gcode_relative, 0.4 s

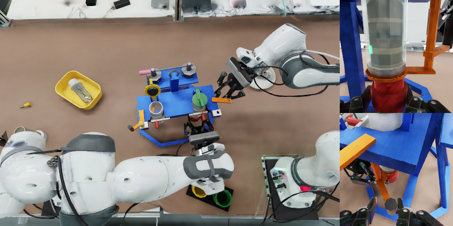R 322 -173 205, -31 56 -76, 87 49 0, 36. L 259 -73 105, 97 17 -17, 18 -98 0, 54. Camera -14 30 934, 33 2 -94, 0 -100 -2

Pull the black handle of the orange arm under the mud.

T1 G91 G1 X0.0 Y0.0 Z0.0 A0.0 B0.0 C0.0 S36.1
T2 G91 G1 X0.6 Y-0.1 Z0.0 A0.0 B0.0 C0.0 S14.6
